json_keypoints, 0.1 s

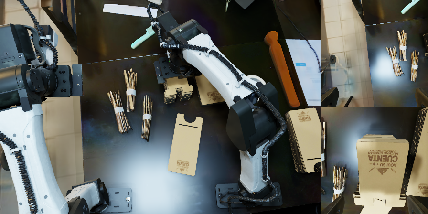R 360 -19 126, 6 4 -100, 19 -98 -2, 83. L 271 272 319, 47 -1 -88, -2 -100 0, 94. Camera -17 43 918, 33 -1 -94, -4 -100 0
{"right": {"points": [352.7, -23.3, 245.7, 350.5, 31.9, 127.3, 370.1, -69.5, 124.8]}, "left": {"points": [214.5, 273.1, 424.2, 270.2, 214.6, 318.8, 272.4, 328.5, 318.3]}}

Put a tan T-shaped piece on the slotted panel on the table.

{"right": {"points": [357.7, -25.9, 245.3, 360.2, 26.9, 126.0, 377.8, -74.1, 125.7]}, "left": {"points": [214.4, 273.1, 424.3, 270.1, 214.5, 318.8, 272.4, 328.5, 318.3]}}
